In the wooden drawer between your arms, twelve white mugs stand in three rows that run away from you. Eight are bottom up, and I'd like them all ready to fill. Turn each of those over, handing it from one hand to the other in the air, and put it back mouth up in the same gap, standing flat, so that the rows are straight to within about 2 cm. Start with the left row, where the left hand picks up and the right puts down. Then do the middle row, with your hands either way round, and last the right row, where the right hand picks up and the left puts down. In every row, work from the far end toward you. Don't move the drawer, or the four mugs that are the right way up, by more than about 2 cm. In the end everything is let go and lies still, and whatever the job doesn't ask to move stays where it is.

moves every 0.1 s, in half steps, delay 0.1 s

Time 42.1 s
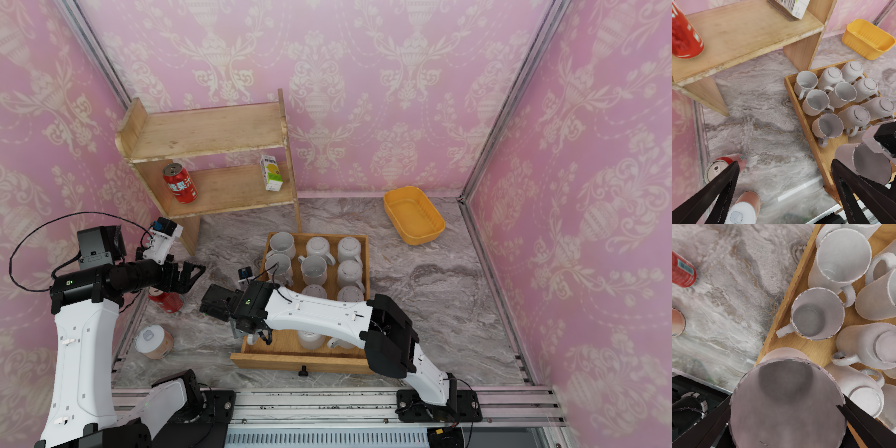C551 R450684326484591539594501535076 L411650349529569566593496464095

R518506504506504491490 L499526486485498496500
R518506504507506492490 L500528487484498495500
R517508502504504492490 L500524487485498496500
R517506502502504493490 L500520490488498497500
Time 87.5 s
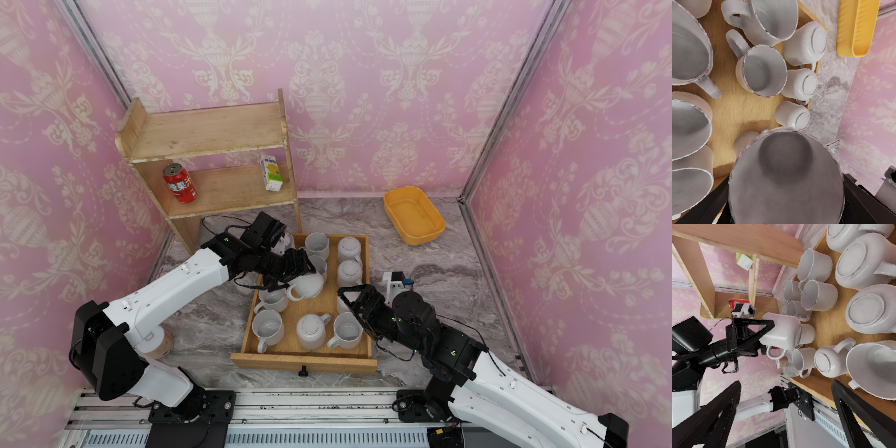C551 R505660326429542556542590485094 L479672350550584522584446512078

R529564463486496445500 L497482512542524536490
R532564466488496444500 L498482514542524536490
R535566466488496444500 L501482514542524536490
R533564465488496444500 L500490517542524536490
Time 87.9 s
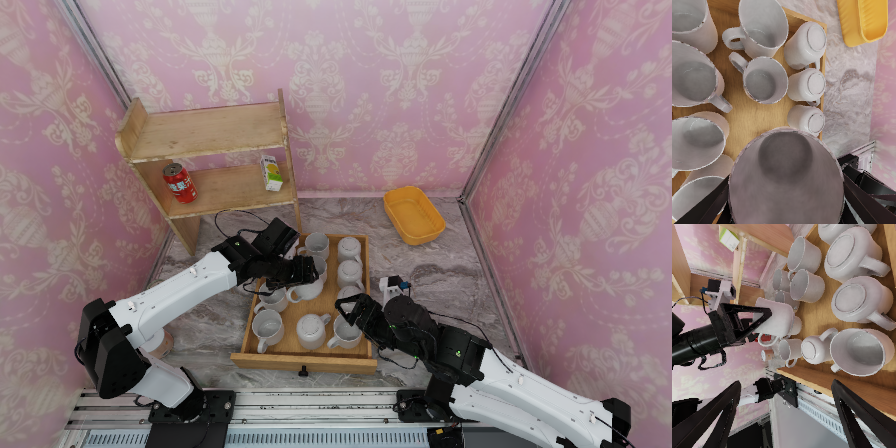C551 R505662319434556550558581487094 L480674350537588531593464490078

R535558466489498446500 L499498518542524536490
R535556466490498447500 L502500519542524536490
R535554471492498446500 L505504519541522534490
R537552472492500446500 L508512517536520531490
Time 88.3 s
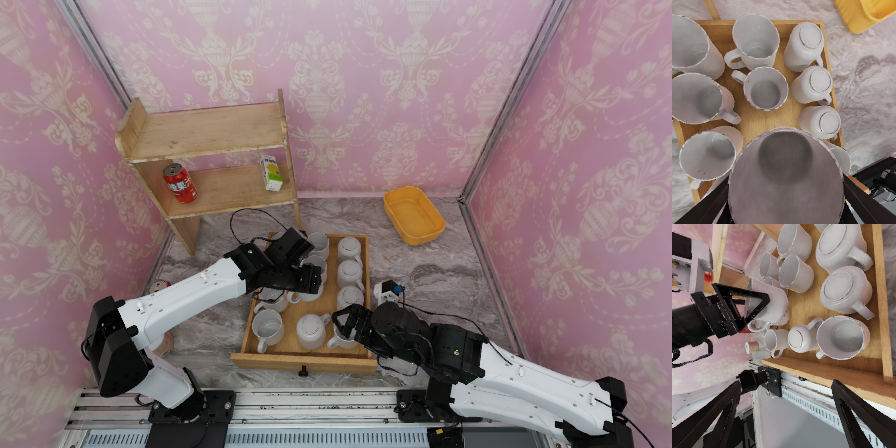C551 R505664313440566545570570490094 L481676350526587541595484473078

R536548478493500448500 L509516516529516525490
R536544485495502456500 L505506516523510517490
R536544491495504464500 L502502516517504510490
R532544493496504468500 L498500517512502506490
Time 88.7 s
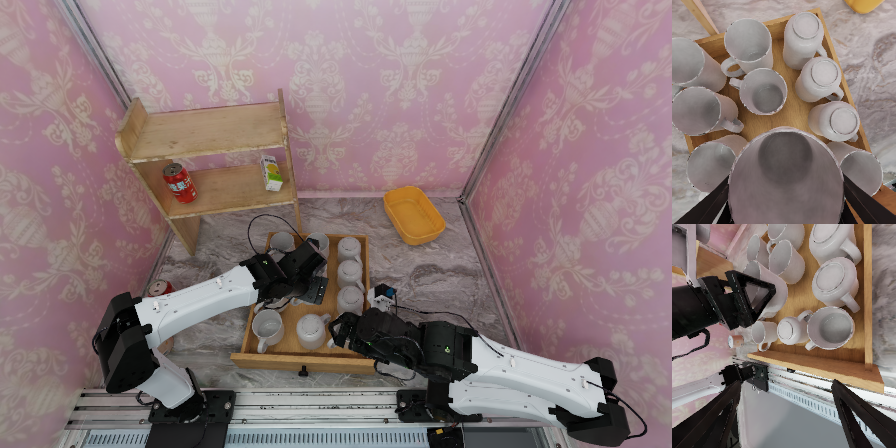C551 R505666310447574541579561491094 L483680350520586546594497465078

R528540494495504471500 L496502515510500503490
R525536496497504472500 L497506512508500504490
R523536497497504472500 L496506511505498504490
R522536496497504472500 L498504511505498504490
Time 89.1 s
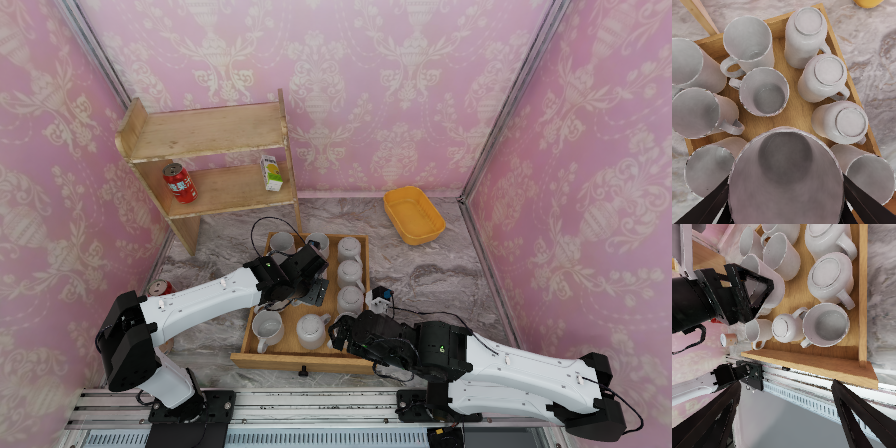C551 R504668309450577540581558491094 L482683350518586547594499465078

R523534497498504474500 L498502511506498501490
R526532498499504476500 L497496510506498501490
R528530501499506476500 L497492510507498500490
R530530503499506476500 L497488510507498500490
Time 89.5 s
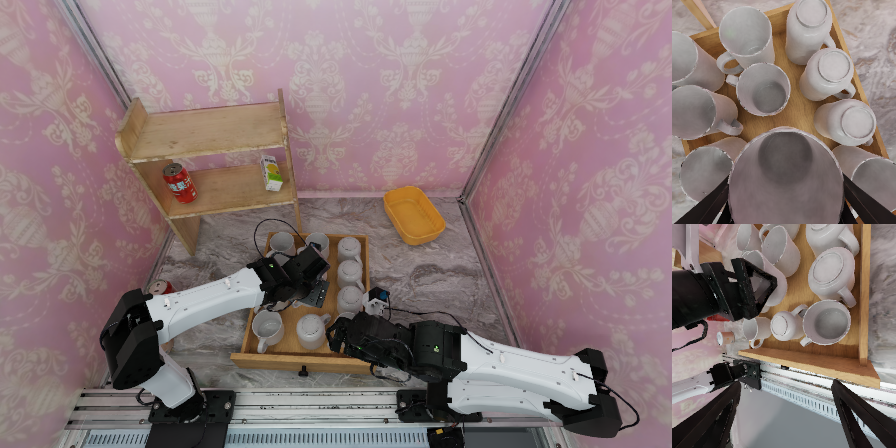C551 R503669308451578539582556492094 L482685350517587546594500465078

R530530503497506477500 L497488510507498500490
R531530501497506477500 L497488510507498500490
R528526501500506480500 L497488510507498500490
R524520499499504486500 L497490510507498500490
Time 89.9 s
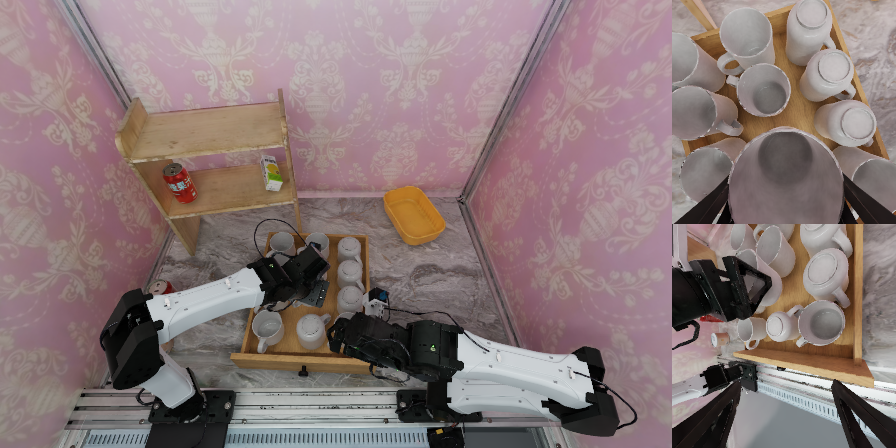C551 R505671309455580539585552491094 L482685351517587547594500465078

R517512500500502490500 L498490507
R510508500500500493500 L498492504
R504504499 L498492501
L500492500
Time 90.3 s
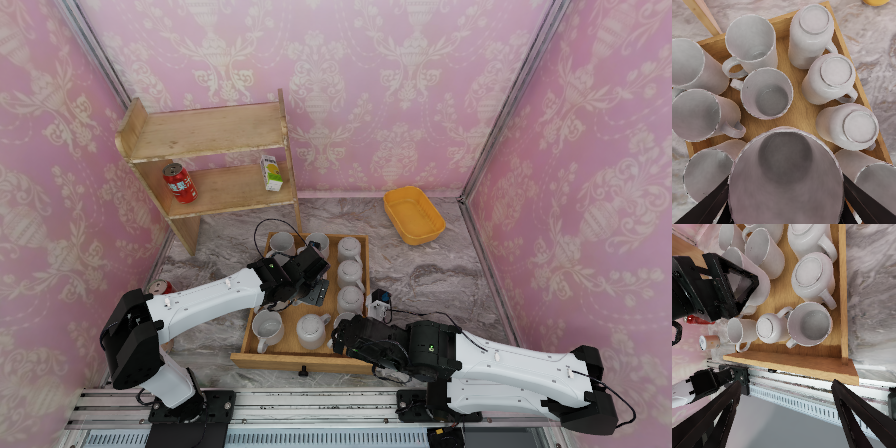C551 R507673309460583540587547489094 L482684352516586549594502466078

L500492500
L500492500
L502492499
L502492499
L502494499
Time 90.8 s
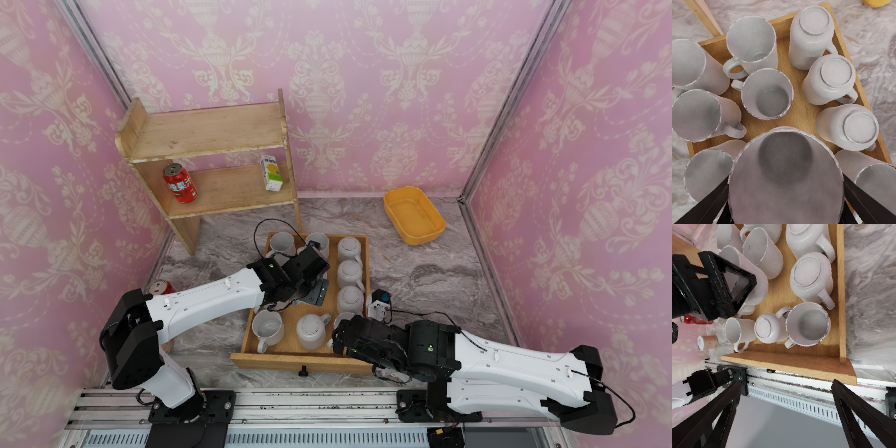C551 R507673308461583540588547489094 L482684352516586549594502466078

hold
hold
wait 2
L511506504506502495490
L520514510512502489490
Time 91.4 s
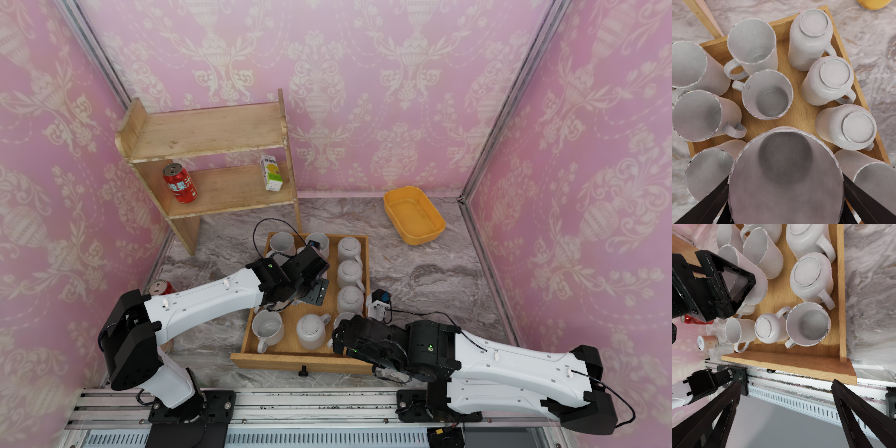C551 R507673308461583540588547489094 L482684352517585549594501466078

L517538510512500489490
L512556509510500493490
L506566505505500496490
L504570505502500499490
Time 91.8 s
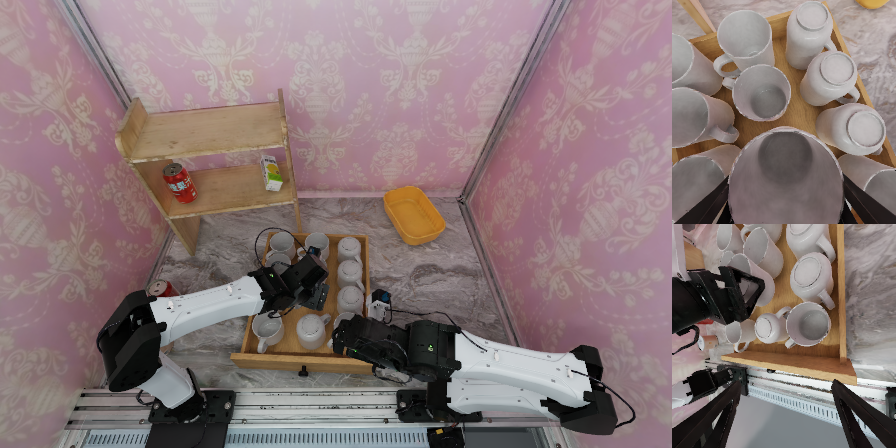C551 R507673309460583540588547489094 L483690351519583552594500465078

L504564505
L504564505500500503490
L502552503
L502540503498500504490
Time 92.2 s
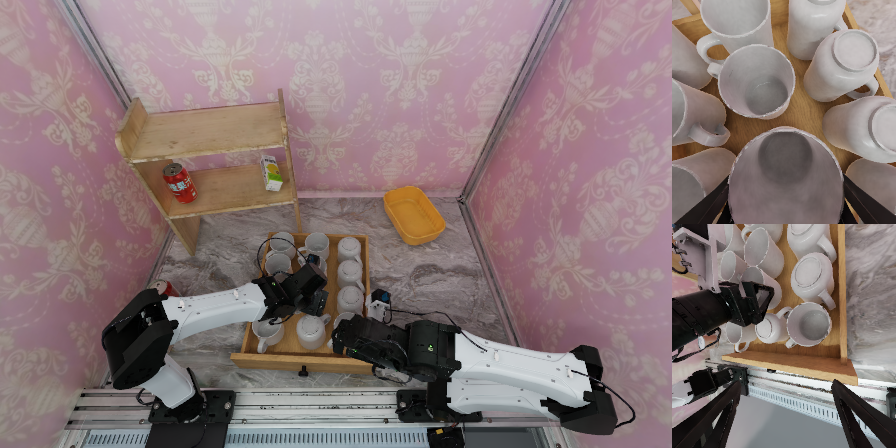C551 R507673309460583540588547490094 L482697351520583552594500465078

L502530503
L501526502
L500524503
L498524501
